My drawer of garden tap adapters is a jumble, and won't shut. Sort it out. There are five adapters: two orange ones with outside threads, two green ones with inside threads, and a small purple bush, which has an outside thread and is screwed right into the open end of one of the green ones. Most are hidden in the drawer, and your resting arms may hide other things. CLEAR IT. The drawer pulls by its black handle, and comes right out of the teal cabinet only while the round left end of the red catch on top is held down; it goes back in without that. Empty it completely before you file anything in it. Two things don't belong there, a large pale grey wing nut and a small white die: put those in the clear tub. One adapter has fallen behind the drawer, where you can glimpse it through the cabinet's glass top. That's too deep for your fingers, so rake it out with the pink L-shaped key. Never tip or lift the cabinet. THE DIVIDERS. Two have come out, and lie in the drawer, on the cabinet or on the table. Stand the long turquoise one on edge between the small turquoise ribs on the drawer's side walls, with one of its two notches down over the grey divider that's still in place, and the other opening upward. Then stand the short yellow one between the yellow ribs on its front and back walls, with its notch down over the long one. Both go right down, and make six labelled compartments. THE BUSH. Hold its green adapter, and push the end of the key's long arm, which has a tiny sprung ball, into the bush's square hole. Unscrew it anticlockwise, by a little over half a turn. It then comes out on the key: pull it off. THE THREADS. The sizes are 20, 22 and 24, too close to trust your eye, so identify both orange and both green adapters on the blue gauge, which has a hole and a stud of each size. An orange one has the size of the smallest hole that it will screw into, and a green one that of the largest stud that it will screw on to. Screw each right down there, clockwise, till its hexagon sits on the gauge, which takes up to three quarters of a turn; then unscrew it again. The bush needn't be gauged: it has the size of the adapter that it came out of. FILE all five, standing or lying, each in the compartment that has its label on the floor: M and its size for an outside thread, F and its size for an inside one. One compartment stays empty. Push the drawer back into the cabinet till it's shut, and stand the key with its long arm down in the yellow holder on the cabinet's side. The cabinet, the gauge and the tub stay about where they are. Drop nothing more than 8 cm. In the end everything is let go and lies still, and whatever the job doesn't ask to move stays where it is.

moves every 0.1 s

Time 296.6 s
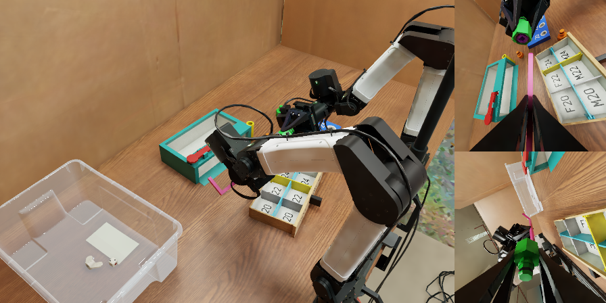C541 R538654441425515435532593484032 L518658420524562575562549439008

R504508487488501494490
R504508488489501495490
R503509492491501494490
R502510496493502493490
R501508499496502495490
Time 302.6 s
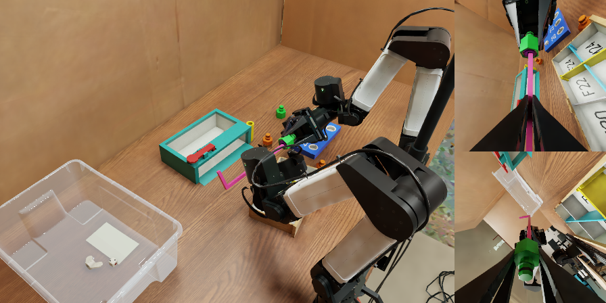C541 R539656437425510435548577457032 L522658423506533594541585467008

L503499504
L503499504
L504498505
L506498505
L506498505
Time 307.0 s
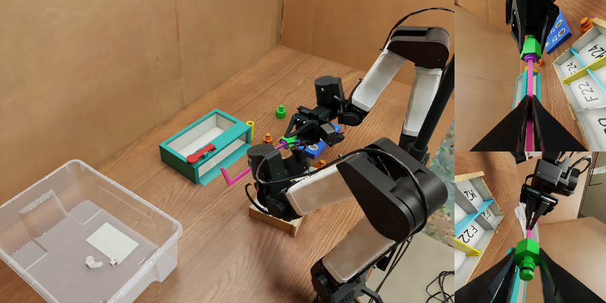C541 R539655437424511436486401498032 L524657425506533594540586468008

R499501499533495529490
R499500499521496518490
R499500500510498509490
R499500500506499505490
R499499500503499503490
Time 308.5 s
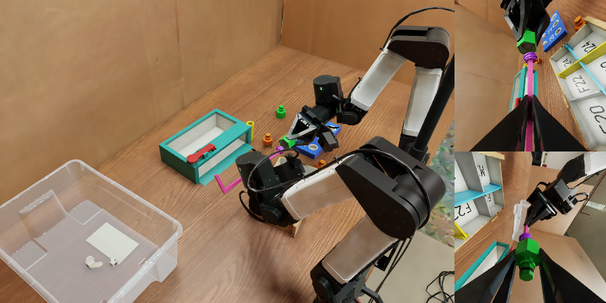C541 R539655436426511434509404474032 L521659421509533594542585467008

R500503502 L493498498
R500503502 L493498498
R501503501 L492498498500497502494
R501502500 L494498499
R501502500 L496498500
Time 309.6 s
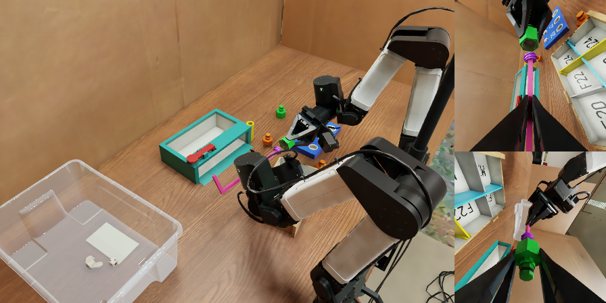C541 R539656436425511435507404475032 L519658420506533594541585467008

hold
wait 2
R503499507498506496490 L499497491498495495494
R507498515495512491490 L497495482496489490494
R508498522494517488490 L493490477495485486494
R506498527494519487490 L492491476495482484494
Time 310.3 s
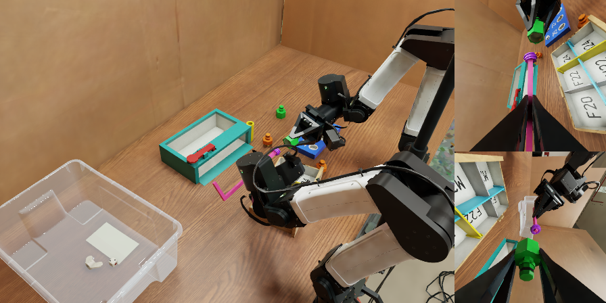C541 R542656439421517442493402481032 L518656414500538593551579468008

R506502528493520486490 L490491476494481483494
R506502529494520487490 L488488477495481483494
R505501530494520487490 L487486478495480484494
R504498531494520487490 L486481480497480486494
R504498532494521487490 L486482479497480486494
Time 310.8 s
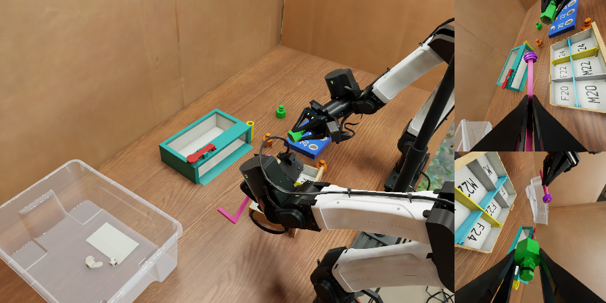C541 R547659448414531459467406497032 L516655403488550586575561475008

R503496533495521488490 L486484478497480486494
R503495533496521488490 L487485478496481486494
R502495534496520489490 L488485478496481486494
R502494534497520489490 L488485478497481486494
R503496534496520489490 L488485477497481487494
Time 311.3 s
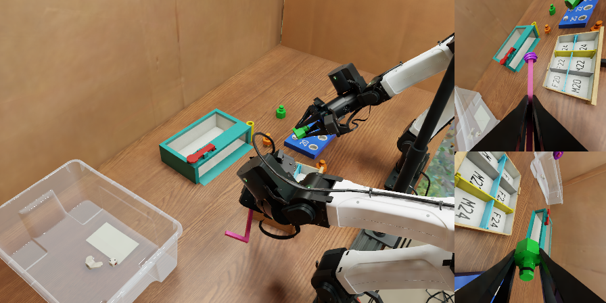C541 R551663456415547475449415515032 L514654393480561576589543489008

R504495534497520489490 L488485477497481487494
R504495534497521489490 L489484478496481487494
R504494534497521489490 L489484478496482487494
R504493535497521488490 L488485477496481487494
R504492536497521488490 L488485477496481487494
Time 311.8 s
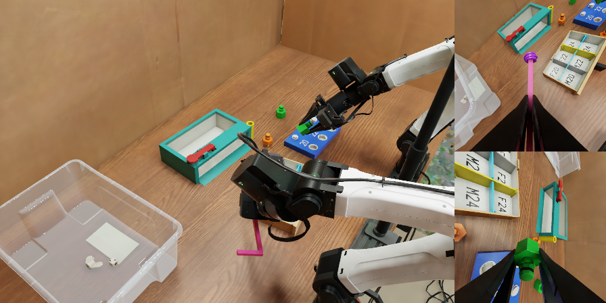C541 R556666465423563490438431537032 L511651381475572565596525510008

R504492536497520488490 L489487477495482486494
R505494535496520488490 L488487477495482486494
R505497535495521487490 L488487476495482487494
R505497535495521487490 L488487476495482487494
R506497535496521487490 L489488476495482487494
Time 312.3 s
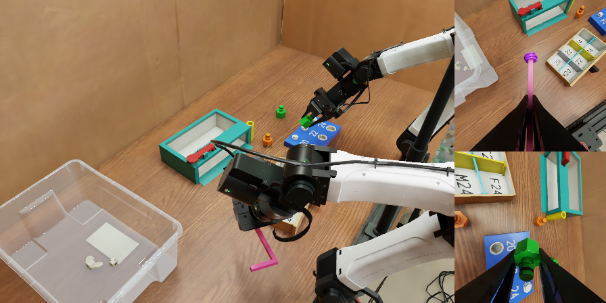C541 R561668476439579502437451560032 L509648369479584550594503535008

R506497535496521487490 L490490485496487492494
R507497534496521487490 L493493493498493497494
R507497534496521486490 L496495498500497499494
R507497534496520486490 L497496499
R506498535496520487490 L497495500
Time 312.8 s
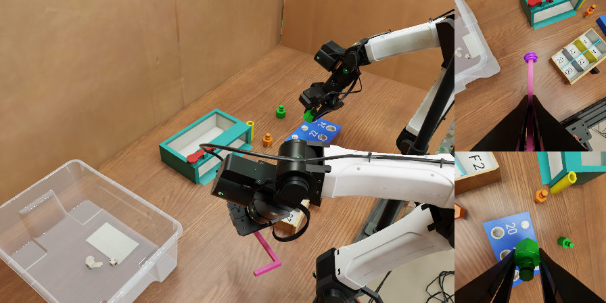C541 R565669485460591505445471579032 L507647366479586546591500542008

R507498535496521487490 L497495501
R507499534496521486490 L498496501
R507499534496520486490 L499498501
R508500534496520486490
R509501534497520486490
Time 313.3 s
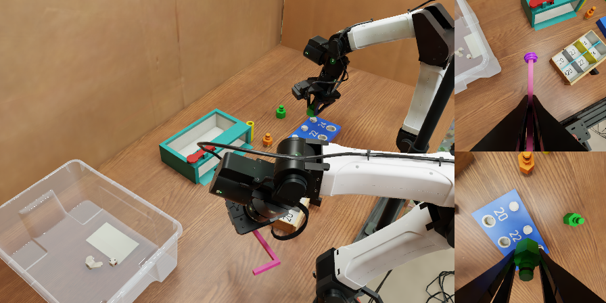C541 R570671495482598503463491592032 L506646366479586546591500542008

R508502533497520487490
R507503530498518488490
R505503526499515491490
R503505520500510494490
R501506516501507496490
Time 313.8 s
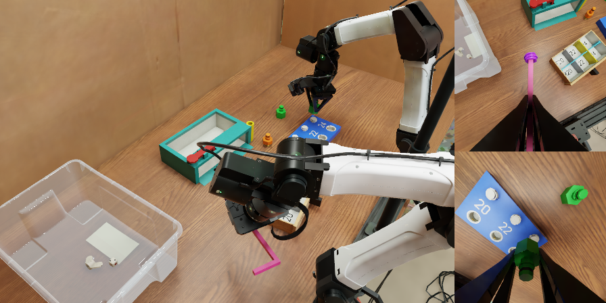C541 R573674502497600499480500598032 L506646366479586546591500542008

R500506513501505497490
R500506512500504497490
R499506512500503498490
R500506512500503498490
R500505511501503499490
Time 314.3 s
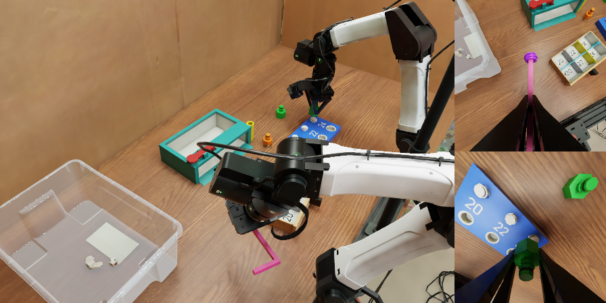C541 R574677503501600498484503599032 L506646366479586546591499542008

R498502511
R498500510
R498500509
R498500509
R498500509
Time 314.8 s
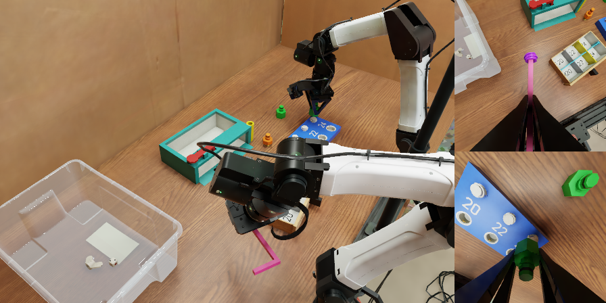C541 R574677503501600498486503599032 L506646366479586546591499542008

R498500508
R498499505
R499499503
hold
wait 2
R502505499
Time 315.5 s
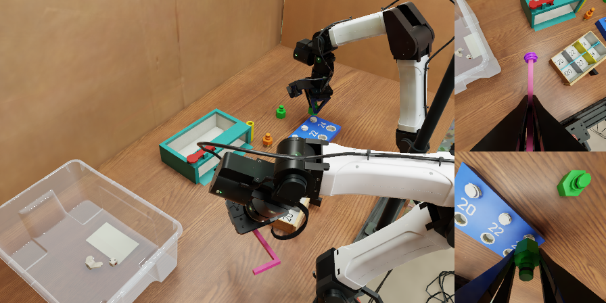C541 R574677505501600499486501599032 L506646366479586546591499542008

R504508498
R507511495
R510513490498499498490
R511512489497499498490
R509511493498499498490
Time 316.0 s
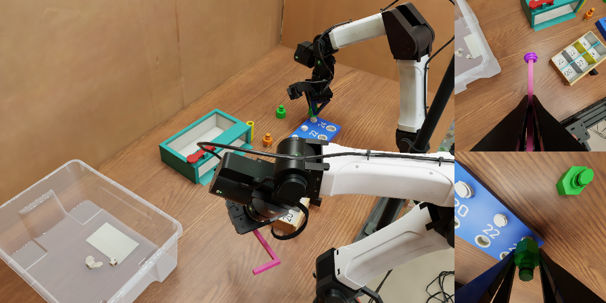C541 R574680506500600500487500599032 L506646366479586546591499542008

R507510496
R506510497498498498490
R507510494497498498490
R506508494498498498490
R505506494
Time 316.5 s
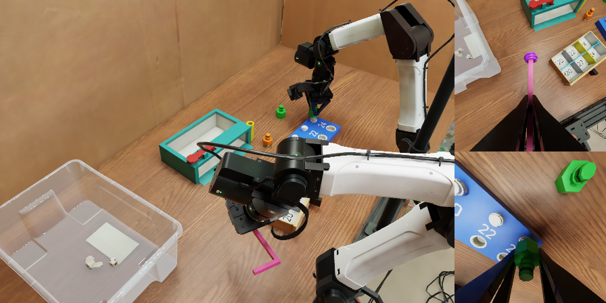C541 R575681507500600500487500599032 L506646366479586546591499542008

R505505493
R505506493498498499490
R505506493498498499490
R504504494
R503502496
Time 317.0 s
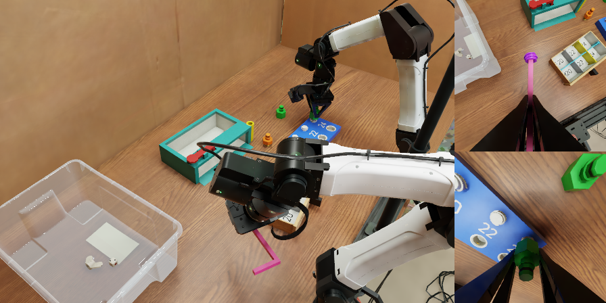C541 R576682506501600499486501599032 L506646366479586546591499542008

R501500498
hold
hold
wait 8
R499500500500493500490
R498501499500486500490
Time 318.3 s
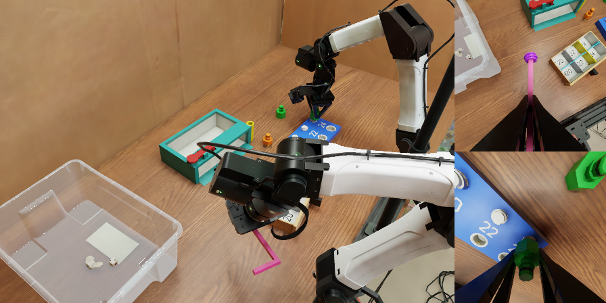C541 R576683505502600498483502598032 L506646366479586546591499542008

R498502499500480500490
R498503500500477500490
R498504499500475500490
R499505498499474500490
R499506498499474499490
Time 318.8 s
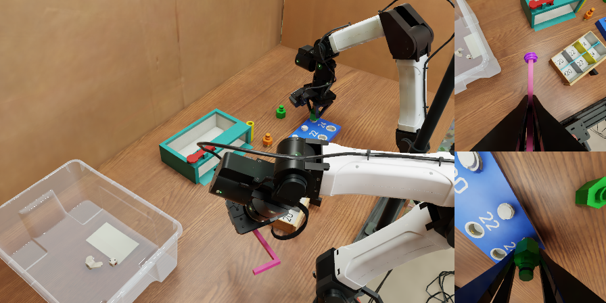C541 R576683505501600499457501590032 L506646366479586546591499542008

R499506498499474499490
R499507498499474499490
R500508497499474499490
R500508497498473499490
R500507497498473498490
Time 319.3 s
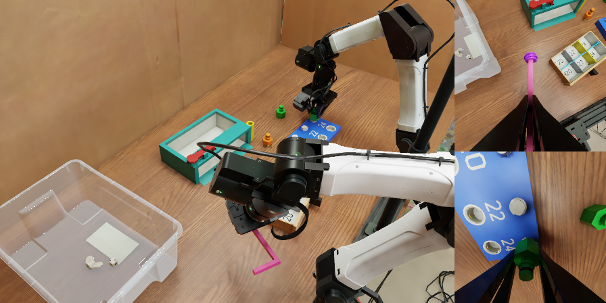C541 R575684505501600500432500573032 L506646366479586546591499542008

R500506497498473498490
R500506497498474499490
R499506497498474499490
R499506497498474498490
R499506497498489499490
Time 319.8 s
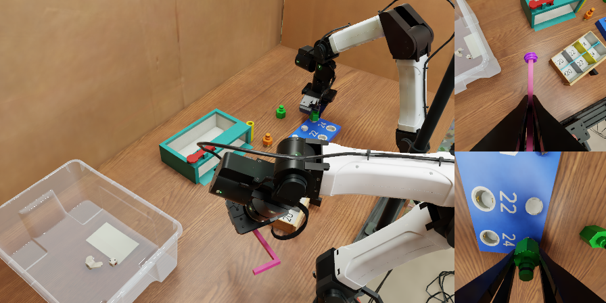C541 R576684505501600501413500550032 L506646366479586546591499542008

R499506498498504499490
R499506498498507499490
R499506497498506499490
R499506497498504499490
R499506497498503499490
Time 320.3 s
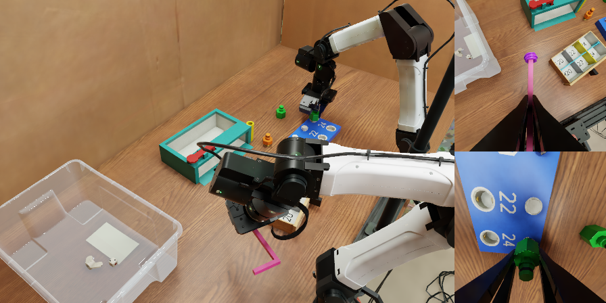C541 R576684505501600501415500552032 L506646366479586546591499542008

R499506497498502499490
R499506497
R499506498
R500505498
R500503499
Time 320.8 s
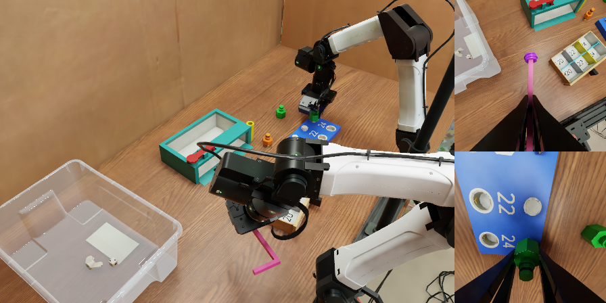C541 R575684505501600500416501554032 L506646366479586546591499542008

R500503499
R500503499
hold
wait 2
R501501500500508499490
R501501500500515499490
